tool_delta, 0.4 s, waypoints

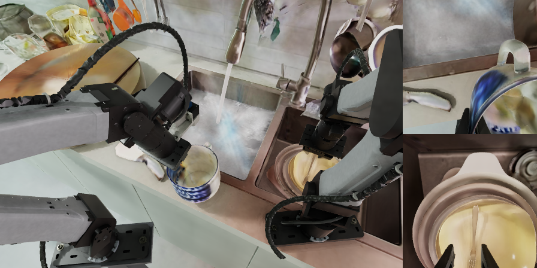R 306 571 398, 12 97 22, 88 0 -48, 31. L -71 468 320, 24 93 28, 81 -3 -59, 8. Camera 722, -3 77 64, 100 3 0

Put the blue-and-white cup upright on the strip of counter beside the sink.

R499501500500499500499 L506501499499502500492
